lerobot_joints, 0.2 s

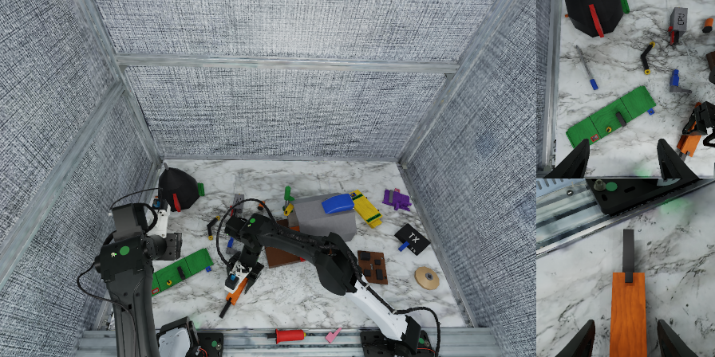R joints 58 147 128 -72 -40 -95, 165 166 33, -56 32 -77, 47 88 2, 56. L joints 20 56 66 -70 10 18, 220 350 234, 52 0 -85, -2 -100 -1, 61. Camera -92 98 900, 63 -3 -78, -1 -100 3
{"right_j1.pos": 57.8, "right_j2.pos": 147.1, "right_j3.pos": 127.6, "right_j4.pos": -72.1, "right_j5.pos": -40.1, "right_j6.pos": -95.3, "right_grip.pos": 61, "left_j1.pos": 20.3, "left_j2.pos": 56.1, "left_j3.pos": 66.1, "left_j4.pos": -70.1, "left_j5.pos": 10.3, "left_j6.pos": 17.9, "left_grip.pos": 66}

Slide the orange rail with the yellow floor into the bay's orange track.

{"right_j1.pos": 58.9, "right_j2.pos": 146.9, "right_j3.pos": 125.5, "right_j4.pos": -68.5, "right_j5.pos": -40.0, "right_j6.pos": -92.9, "right_grip.pos": 60, "left_j1.pos": 20.3, "left_j2.pos": 56.1, "left_j3.pos": 66.1, "left_j4.pos": -70.1, "left_j5.pos": 10.3, "left_j6.pos": 17.9, "left_grip.pos": 65}
